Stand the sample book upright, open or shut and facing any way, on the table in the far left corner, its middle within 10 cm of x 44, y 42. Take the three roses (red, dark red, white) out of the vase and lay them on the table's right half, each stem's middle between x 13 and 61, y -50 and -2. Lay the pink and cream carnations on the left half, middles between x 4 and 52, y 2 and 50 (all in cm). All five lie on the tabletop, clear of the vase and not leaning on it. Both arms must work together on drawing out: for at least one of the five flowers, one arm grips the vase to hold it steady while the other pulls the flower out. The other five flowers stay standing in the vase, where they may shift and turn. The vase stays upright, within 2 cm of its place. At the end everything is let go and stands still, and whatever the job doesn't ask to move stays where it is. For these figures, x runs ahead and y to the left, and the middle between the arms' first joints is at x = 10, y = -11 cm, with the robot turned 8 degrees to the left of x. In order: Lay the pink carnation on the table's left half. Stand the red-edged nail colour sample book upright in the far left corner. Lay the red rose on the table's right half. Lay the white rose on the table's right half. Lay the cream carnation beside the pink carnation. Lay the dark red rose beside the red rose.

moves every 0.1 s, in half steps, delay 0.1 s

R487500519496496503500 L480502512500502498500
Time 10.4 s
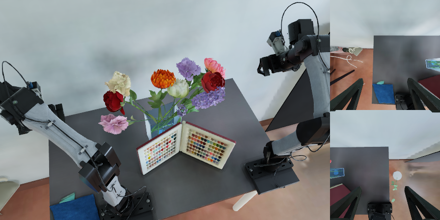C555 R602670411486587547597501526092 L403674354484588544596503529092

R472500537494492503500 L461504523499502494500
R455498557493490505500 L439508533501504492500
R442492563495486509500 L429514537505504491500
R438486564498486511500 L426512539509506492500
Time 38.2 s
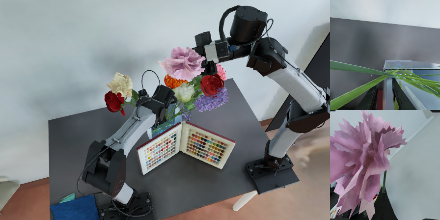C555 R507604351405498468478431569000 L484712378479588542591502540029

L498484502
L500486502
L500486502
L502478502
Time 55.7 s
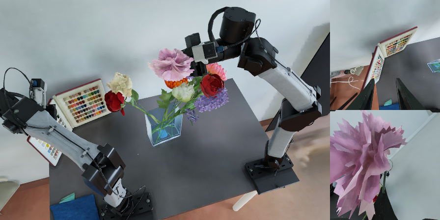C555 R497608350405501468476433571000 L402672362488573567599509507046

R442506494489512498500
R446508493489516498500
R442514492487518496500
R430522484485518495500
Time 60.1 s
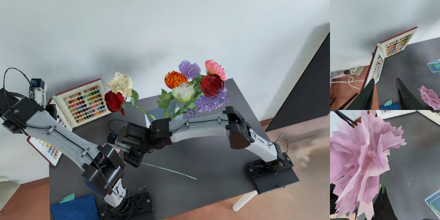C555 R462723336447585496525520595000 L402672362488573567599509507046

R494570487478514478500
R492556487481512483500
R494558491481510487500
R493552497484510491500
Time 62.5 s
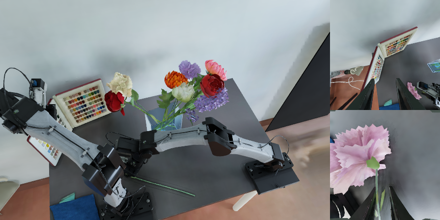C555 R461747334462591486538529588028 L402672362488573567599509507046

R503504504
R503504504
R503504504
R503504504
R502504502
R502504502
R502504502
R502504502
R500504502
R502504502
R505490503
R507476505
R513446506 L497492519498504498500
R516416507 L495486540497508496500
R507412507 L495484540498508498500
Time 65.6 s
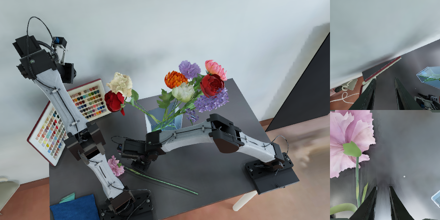C555 R474749345470594516535496594028 L418662402506574567599503487040

R504434501525486516500 L546480532503498504500
R509440503527484518500 L555476533505496505500
R519446505531482517500 L570474540507498507500
R512446500524486512500 L556480529505498505500
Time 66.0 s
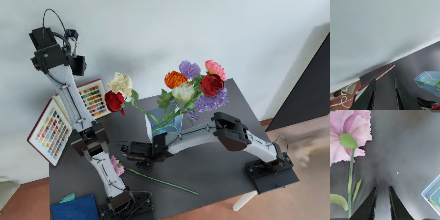C555 R477748347464590525531486594028 L427660410507572569599505485040

R512450498524486512500 L555482515503496504500
R509452494525484518500 L562474516507496505500
R519456493529482517500 L578470519507498507500
R515456491524486510500 L564466505507498505500
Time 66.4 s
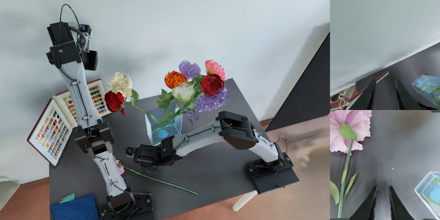C555 R480748348457584533527477593028 L437661415508572569599505484040

R510456486522484512500 L561466501509496506493
R503456481522484519500 L565466503512494508493
R508456478524482520500 L580468504510496508500
R506456479519484513500 L561472499507496505500
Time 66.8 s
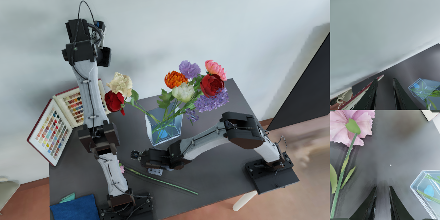C555 R483748348449576540524468592028 L448659418508570571598507483034

R504456475517484513500 L555478499505494505500
R497454472516482520500 L561484499505494507500
R498452468518480523500 L579486500506496509500
R496454468513482516500 L558482494505496507500
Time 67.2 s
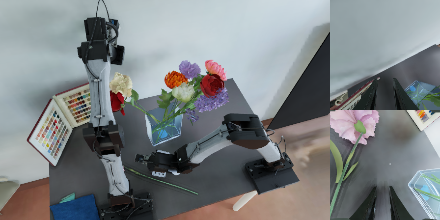C555 R485748347441568543522462590028 L460661421507570571598508481034

R499454470511480518500 L552482487503494508495
R499454472508478523500 L558482486504494510495
R503454473508476525500 L575486485504496510500
R513456480506472525500 L582488469502502510500
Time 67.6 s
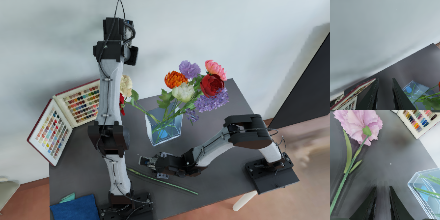C555 R487748346432560542520459589028 L471662421507571570597511480029

R518456485503470526500 L571486455499502508500
R518456489500468522500 L562480448501502508500
R522454498500466520500 L551474432501506504495
R527450505498464523500 L543474419498508502495
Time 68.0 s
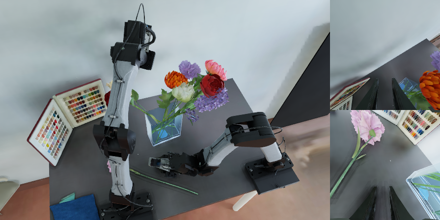C555 R493748347421551534514461591028 L484664416509574566596512474027

R529448505498464523500 L537476412498510500500
R531442503496460523500 L535482411497516496500
R531436503494458525500 L534492407495520495500
R531430501492458526500 L532500407493522493500
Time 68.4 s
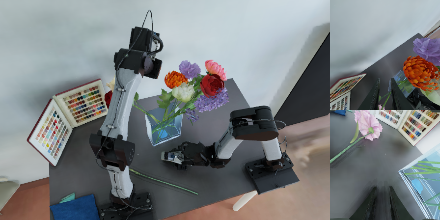C555 R504747353414546522505464593028 L489664403515577562594509467025

R533430500492456526500 L537516412494526491500
R534430498491452528500 L539528420496530490500
R530432497490454526500 L537530431500530490500
R532436498490452526500 L537538445506532487500
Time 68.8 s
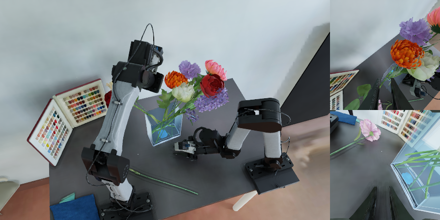C555 R514744360410542509496471596028 L493670391526579556590501457025

R535432504489452530500 L536548453512532486500
R527436501491456530500 L529542458512528488500
R527436503491458530500 L522538466516522487500
R532438511491460532500 L520534476524520486500
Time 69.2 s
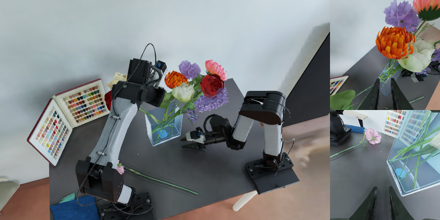C555 R523739368405531493486479597028 L499681386541570558584497445025

R536444518491464530500 L514532477522516488500
R536448518490468526500 L510532478523514490500
R534444520490472526500 L511528484527510489500
R534436531491476528500 L509528482527510489500
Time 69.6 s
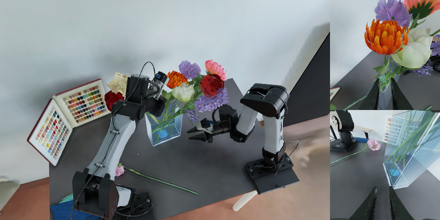C555 R530735375403521487483482597028 L501687385549559564581498441025

R530428533490482526500 L511526480527508489500
R525418536490486524500 L513526480527506491500
R519410539494490523500 L514526477527504491500
R514394536498494525500 L518526473525504490500
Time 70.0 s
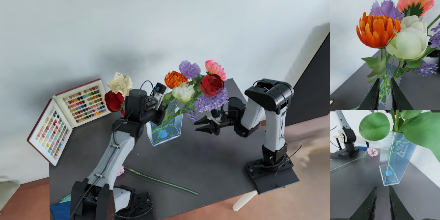C555 R537728382402511486485490598028 L502692384554544572579503439025

R513382530502496524500 L522526466522504488500
R513378528502500522500 L522526464522504488500
R512376522504502522500 L516516475515502491500
R511374516506504521500 L506508487506498497500
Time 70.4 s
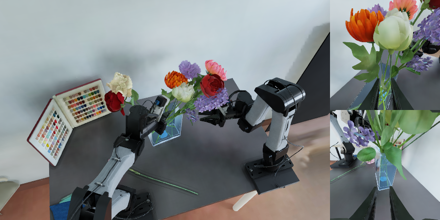C555 R541715387400501490490491599028 L505697379559530575577506436025

R512374510505504519500 L501496496
R507404507505502515500 L502490498
R509406503505504515500 L502490498
R511400502503506518500 L502490498
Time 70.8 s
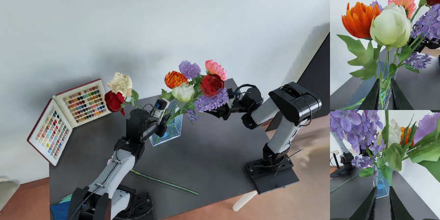C555 R543701388400494494494492599028 L505697379559530575577506437025

R512384500507508519500 L500494500
R508406501505508515500 L500496500
R508414501505506515500
R506420501507506515500
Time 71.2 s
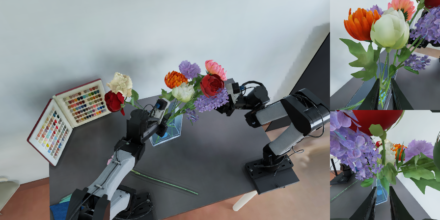C555 R545692388401488498499493600028 L505696379558529576578507438025

R508420499507506515500
R506422497509506515500
R506428497508504513500
R504434497510504512500
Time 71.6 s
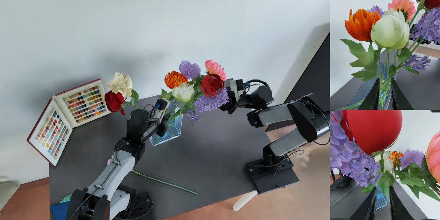C555 R546687388401485501502494600028 L505696379558529576578507438025

R504436497510502512500
R504438497510502512500
R504436497512502510500
R503432495514504512500
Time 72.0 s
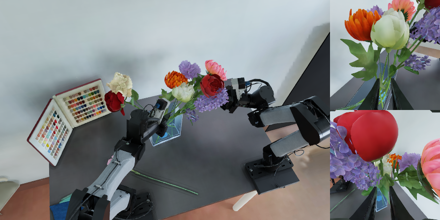C555 R546684388401483502503496600028 L505696379558529576578507438025

R503436495514502512500
R501442496514502512500
R499448496514500510500
R499448496516500509500
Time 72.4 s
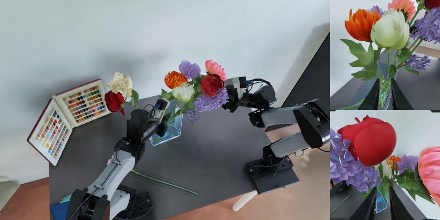C555 R547683388402482504505497600028 L505696379558529576578507438025

R499448494516500507500
R499448496516500507500
R499456496514500508500
R497474496509498505500
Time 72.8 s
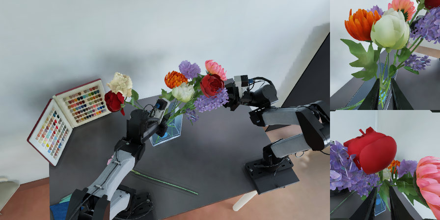C555 R547678388402479503505492600028 L505696379558529576578507438025

R498488498
R498494498
hold
hold
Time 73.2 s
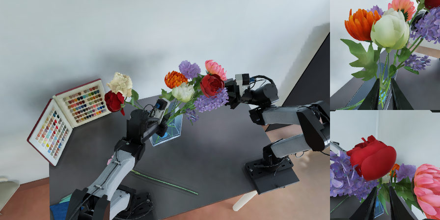C555 R547677388402478503505490599028 L505696379558529576578507438025

hold
R489498498 L509504506
R479496496500500502500 L517506513
R460494495499500504500 L525512526
R451492496 L529516538
R448494505 L528512542
